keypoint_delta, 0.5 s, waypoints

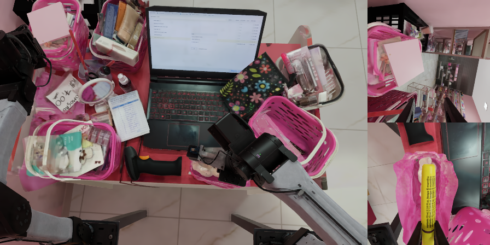R 91 697 82, -16 99 3, 24 0 97, 16. L -441 599 425, -25 37 89, -8 -93 36, 40. Camera 860, -3 96 28, 100 3 0

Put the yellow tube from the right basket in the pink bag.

R500520500501500506498500495 L500500500499495502500504498
